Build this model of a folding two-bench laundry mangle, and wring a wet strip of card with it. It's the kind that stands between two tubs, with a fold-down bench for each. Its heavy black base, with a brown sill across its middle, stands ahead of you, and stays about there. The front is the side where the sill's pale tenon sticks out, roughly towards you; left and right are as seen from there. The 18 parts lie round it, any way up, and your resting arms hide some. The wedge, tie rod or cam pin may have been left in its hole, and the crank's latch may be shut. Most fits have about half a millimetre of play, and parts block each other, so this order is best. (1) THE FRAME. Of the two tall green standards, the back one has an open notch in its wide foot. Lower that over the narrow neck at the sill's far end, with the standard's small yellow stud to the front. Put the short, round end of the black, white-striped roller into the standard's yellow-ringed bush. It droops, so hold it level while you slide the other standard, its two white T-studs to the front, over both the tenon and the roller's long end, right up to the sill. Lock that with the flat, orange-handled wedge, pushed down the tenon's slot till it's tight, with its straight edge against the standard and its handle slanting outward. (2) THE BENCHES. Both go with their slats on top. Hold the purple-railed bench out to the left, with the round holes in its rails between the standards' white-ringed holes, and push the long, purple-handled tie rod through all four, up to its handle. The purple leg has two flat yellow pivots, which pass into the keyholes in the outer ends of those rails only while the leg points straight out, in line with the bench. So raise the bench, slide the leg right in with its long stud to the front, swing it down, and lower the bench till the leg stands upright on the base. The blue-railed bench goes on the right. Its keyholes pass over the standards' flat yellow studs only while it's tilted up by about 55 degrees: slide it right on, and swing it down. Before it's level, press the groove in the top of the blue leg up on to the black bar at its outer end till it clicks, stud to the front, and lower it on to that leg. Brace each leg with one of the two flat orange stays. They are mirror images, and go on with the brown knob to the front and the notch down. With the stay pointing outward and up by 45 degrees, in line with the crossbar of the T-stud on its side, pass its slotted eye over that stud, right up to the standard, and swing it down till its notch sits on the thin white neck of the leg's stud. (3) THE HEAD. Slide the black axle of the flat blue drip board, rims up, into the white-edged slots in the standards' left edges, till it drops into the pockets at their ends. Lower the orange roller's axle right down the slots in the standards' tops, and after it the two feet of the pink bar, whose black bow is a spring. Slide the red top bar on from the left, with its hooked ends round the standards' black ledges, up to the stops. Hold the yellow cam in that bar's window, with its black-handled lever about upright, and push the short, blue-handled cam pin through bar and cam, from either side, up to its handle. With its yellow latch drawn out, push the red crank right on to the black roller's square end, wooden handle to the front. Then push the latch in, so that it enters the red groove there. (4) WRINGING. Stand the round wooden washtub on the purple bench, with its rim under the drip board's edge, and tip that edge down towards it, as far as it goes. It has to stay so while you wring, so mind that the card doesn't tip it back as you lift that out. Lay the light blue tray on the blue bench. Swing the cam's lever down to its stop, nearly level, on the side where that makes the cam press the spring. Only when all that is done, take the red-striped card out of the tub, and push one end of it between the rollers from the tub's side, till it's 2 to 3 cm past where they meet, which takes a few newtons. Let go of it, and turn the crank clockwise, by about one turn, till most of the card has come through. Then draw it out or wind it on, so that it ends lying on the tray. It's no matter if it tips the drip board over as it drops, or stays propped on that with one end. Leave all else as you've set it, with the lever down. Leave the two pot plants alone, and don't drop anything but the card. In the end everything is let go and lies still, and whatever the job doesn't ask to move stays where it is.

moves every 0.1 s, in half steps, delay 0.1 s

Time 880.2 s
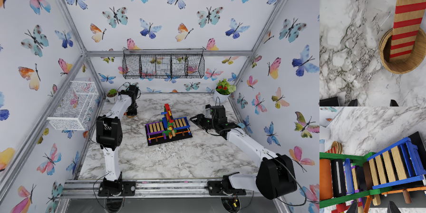C551 R550681367442559556567574493032 L449695392486596524483474595034

L491536520489496475500
L495534516491498478500
L508532504489500481500
L520536501489504485500
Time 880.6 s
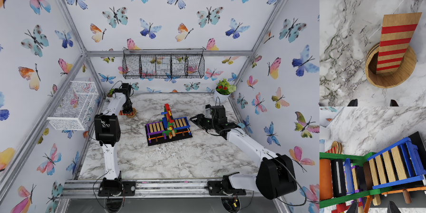C551 R550681367442559556567574493032 L442697397491597523474475593034

L526542497489506487500
L529546489488508489500
L527548489488506489500
L525548489488506491500
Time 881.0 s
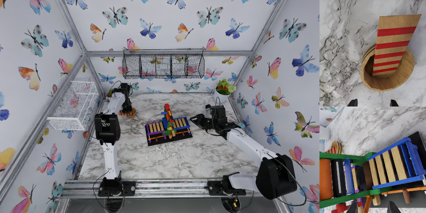C551 R550681367442559556567574493032 L441699399493597523473476593034

L523554485486506491500
L523558485486506491500
L523556483486506491500
L523548483486506491500
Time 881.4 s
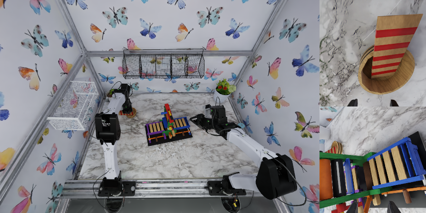C551 R550681367442559556567574493032 L441701400493597524472476593034

L525542481486506491500
L525538481486506491500
L525538481486506491500
L525538481486506491500
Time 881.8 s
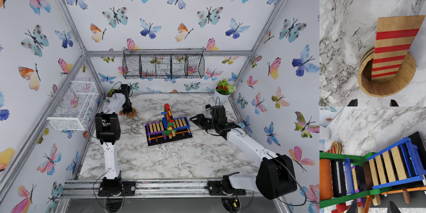C551 R550681367442559556567574493032 L441702400493597523472476593034

L523534481488506491500
L519522485490506496500
L512508493496504498500
L506498498
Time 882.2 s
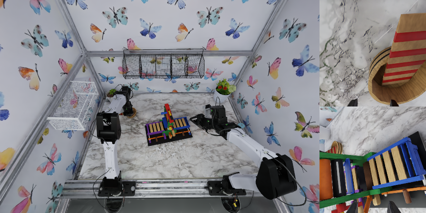C551 R550681367442559556567574493032 L443706398497598518473482594034

L504496498
L502496498
hold
hold
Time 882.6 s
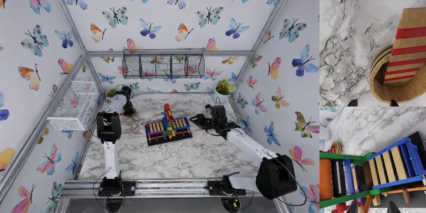C551 R550681367442559556567574493032 L444707398498598518474482595034

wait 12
L502514504
L506532506502502502500
L506546510
L503554512
L499548516
L497548514
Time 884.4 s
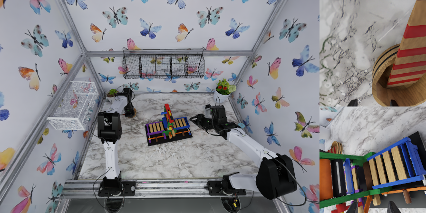C551 R550681367442559556567574493032 L445710398498598519475481595034

L498542508
L498534506
L498526504498500500495
L498526502498500500495
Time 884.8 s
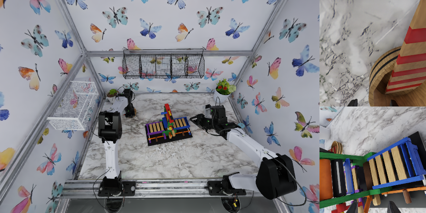C551 R550681367442559556567574493032 L445713399498598520475481595033

L498526502496500500495
L498526502496500500495
L498522500496500500495
L498512502500500500495
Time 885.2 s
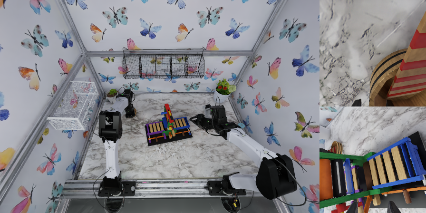C551 R550681367442559556567574493032 L445715399497598518475482595025

L500500502502500500495
L500498502502500500495
hold
L498496500
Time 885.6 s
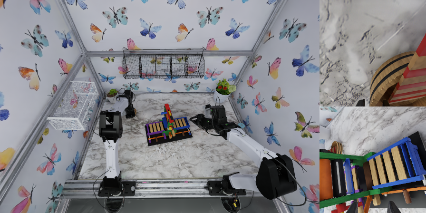C551 R550681367442559556567574493032 L445716399497598518475482595019

L498496498
L500496498
L500496498
L500494500500500500495
L500494500500500500495
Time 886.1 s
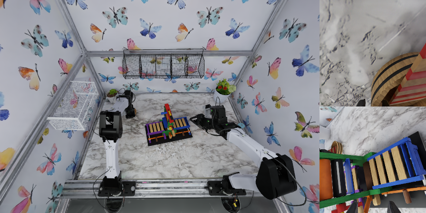C551 R550681367442559556567574493032 L445717399497598518475482595017

L500494500500500500495
L500494502500500500495
L500494500500500500495
L500494502500500500495
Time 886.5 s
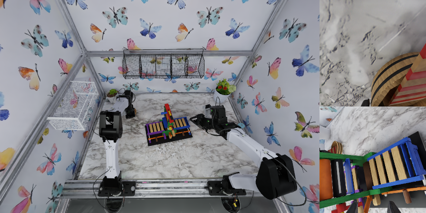C551 R550681367442559556567574493032 L445717399497598518475482595009

L500494502502500500495
L500494502502500500495
L502494502502500500495
L502494502
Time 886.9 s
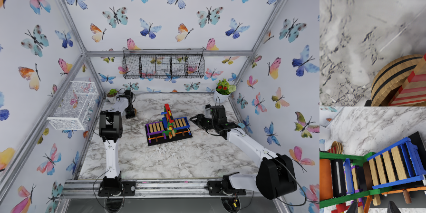C551 R550681367442559556567574493032 L445717399497598517475482595004

L498484502502500500508
L496476502
L496462502
L500450504
L500438504
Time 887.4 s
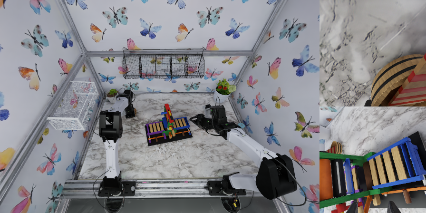C551 R550681367442559556567574493032 L445715399497599517475483595004

L500430502
L500444498
L498462496
L498478494
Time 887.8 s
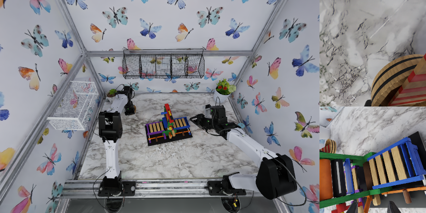C551 R550681367442559556567574493032 L445708400497598518475482595004

L500486496
L500486500
L500486504
L500486504
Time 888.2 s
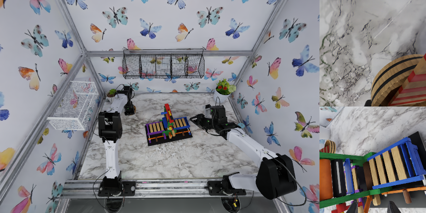C551 R550681367442559556567574493032 L445707399497599517475483595005

L500486504
L500490504
L500494502
hold
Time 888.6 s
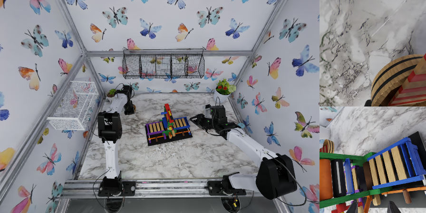C551 R550681367442559556567574493032 L445705399497598518475482595005

hold
hold
L525494489500508498490
L549486478500516498495
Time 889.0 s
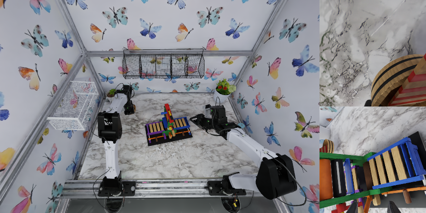C551 R550681367442559556567574493032 L445705399497598518475481595005

L570480463500522498496
L586482450498528498496
L587488446496528498496
L556500463496518498496
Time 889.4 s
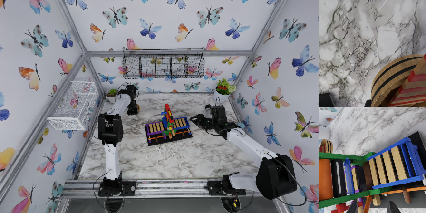C551 R550681367442559556567574493032 L453700395499598521484480597004

L550504460496518498496
L554506451494520498496
L565500441494524498496
L556498457496520496496
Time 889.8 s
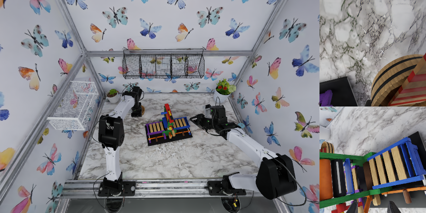C551 R550681367442559556567574493032 L461698389501598520494480598004

L556498453498522496496
L555504445496522498496
L559506433494524498496
L550504452496520498496
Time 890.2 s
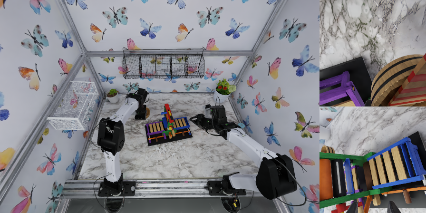C551 R550681367442559556567574493032 L471695381504598520507480598004

L548504448496520496496
L547506440496522498496
L550508426494524498496
L543508444496520498496
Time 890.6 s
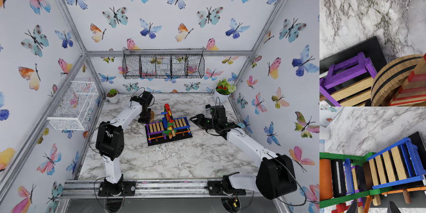C551 R550681367442559556567574493032 L479693372507598519518480596004

L540510450496520498496
L534516454496518498496
L530520453496516498496
L530516457498514498496
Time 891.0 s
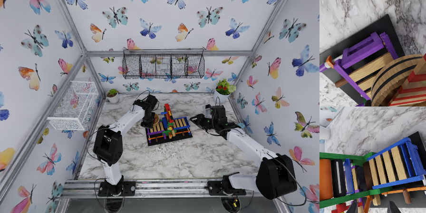C551 R550681367442559556567574493032 L484692364509598519528479594004

L523514471498510498496
L515524485498506498496
L510534492
L508540492
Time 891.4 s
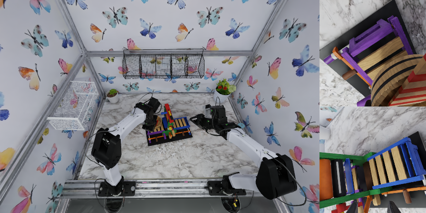C551 R550681367442559556567574493032 L487692361511598519532478592004

L510538494
L510538494496502500496
L510538494
L510538494494500500496
